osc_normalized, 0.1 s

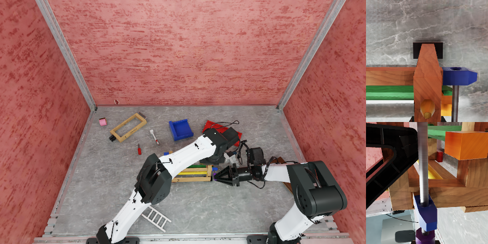R 243 -110 87, -2 96 -27, 1 -27 -96, 13. L 322 -80 96, 26 0 -97, 1 -100 0, 16. Camera -101 51 885, 63 -2 -77, -1 -100 1

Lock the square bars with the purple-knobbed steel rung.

[0.016, 0.001, -0.001, 0.000, 0.000, 0.000, 1.00, 0.000, 0.000, 0.000, 0.000, 0.000, 0.000, 0.99]
